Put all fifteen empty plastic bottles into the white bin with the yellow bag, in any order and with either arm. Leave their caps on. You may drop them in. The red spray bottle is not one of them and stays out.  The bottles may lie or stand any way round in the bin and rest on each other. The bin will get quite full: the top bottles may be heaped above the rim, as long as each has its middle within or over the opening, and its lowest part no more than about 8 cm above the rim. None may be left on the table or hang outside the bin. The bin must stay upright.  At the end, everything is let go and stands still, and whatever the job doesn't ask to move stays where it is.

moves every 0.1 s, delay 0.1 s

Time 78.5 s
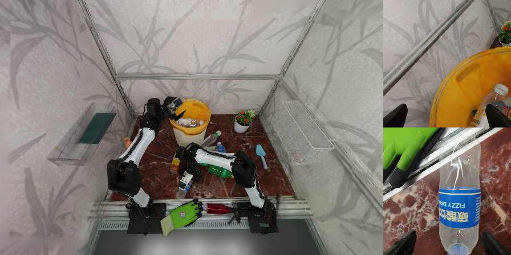C550 R496710316490594467411506545075 L483626404563513577558558443088

R485522495502500504495 L504496496498501500500
R487518495502500504495 L506494494497501500500
R489511496502500503492 L509491492497502499500
R489506498501500503492 L511489490497503499500
R491503499501500502492 L512490489495504499500
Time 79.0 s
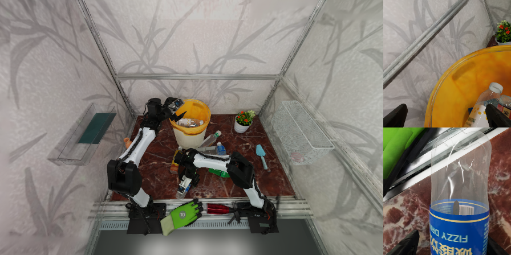C550 R494716315488594468411504545063 L485626403564517575556556439088

R492502499501500502492 L513490487494504499500
R493501499501500502492 L514491486493505499500
R493501499501500502492 L515495485491505499500
R494501498501500501492 L515498484490506499500
R496501498501500501492 L516499484489506498500
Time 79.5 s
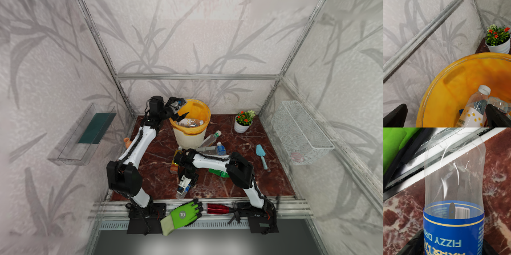C550 R492717315487594469411503545050 L490624399567522570553551433088

R498492500500500501492 L516502484487507498500
R499483502500501500492 L516503484486507498500
R500469503500501500495 L515504483484507498500
R501457504500501501495 L515504482484507497500
R507450506500503501506 L514505481482507496500
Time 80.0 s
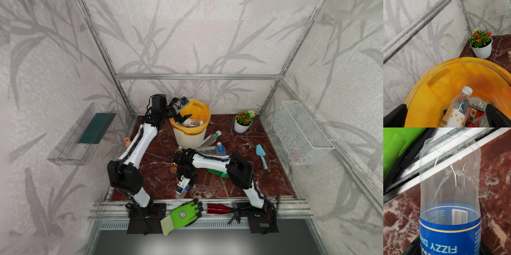C550 R491713315486594469411502545046 L495626395573531561549539422088

R514445507499505501500 L513506480481508496500
R519440508499506503500 L512506479479508495500
R521436512500507505500 L511505478478508494500
R522436515502507507500 L509505475477507493500
R521439514504506507500 L507504474476507492500
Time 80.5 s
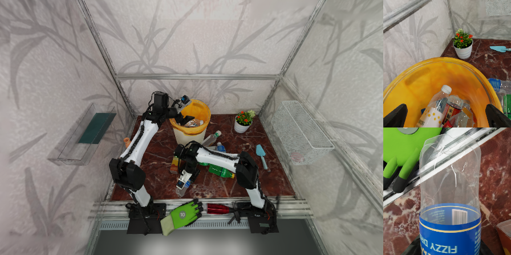C550 R495697318483594469414500550046 L498628390579539548544518412088

R521441514508505507500 L504503471475506492500
R520443516512505508500 L501501471474505491500
R520443520517505508500 L497500467472504490495
R519444525521505508500 L493499465471503489495
R518445530524507507500 L488496461471502488492
